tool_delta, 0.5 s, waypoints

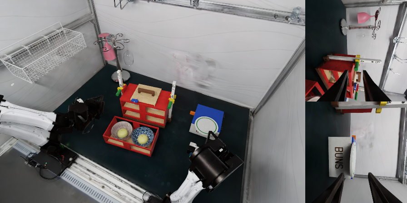R 276 711 422, 4 10 99, -3 -99 10, 58. L -265 625 592, 30 13 94, 3 -99 13, 34. Camera 817, 0 73 68, 100 0 0

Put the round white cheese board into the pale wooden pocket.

R501501523500498502501 L500500500500500500501
